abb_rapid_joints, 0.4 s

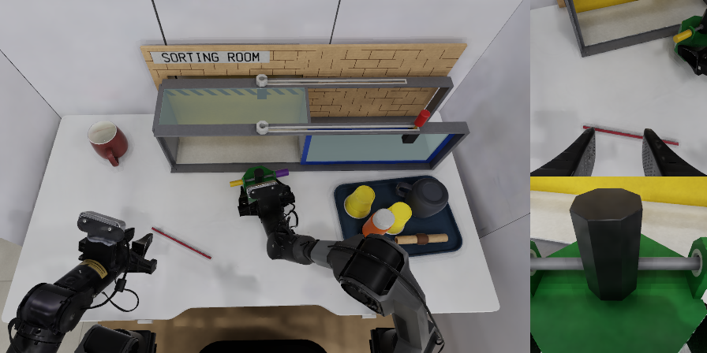R joints 54 120 -57 54 -42 -27, 383 9 42, 86 26 -43, 28 -96 -2, 86. L joints -17 36 -38 0 49 0, 196 248 210, 68 -21 -70, -29 -96 0, 33. Camera 2 2 868, 45 -1 -89, 0 -100 1
T_ROB_R: MoveAbsJ [54.4,119.9,-57.0,54.0,-41.8,-27.5], vmax, fine, tool0;
T_ROB_R: g_MoveTo 86.2;
T_ROB_L: MoveAbsJ [-16.7,36.0,-37.7,0.3,49.0,0.5], vmax, fine, tool0;
T_ROB_L: g_MoveTo 32.7;

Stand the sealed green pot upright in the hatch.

T_ROB_R: MoveAbsJ [47.5,127.8,-74.4,52.0,-34.4,-34.5], vmax, fine, tool0;
T_ROB_R: g_MoveTo 75.2;
T_ROB_L: g_MoveTo 34.0;
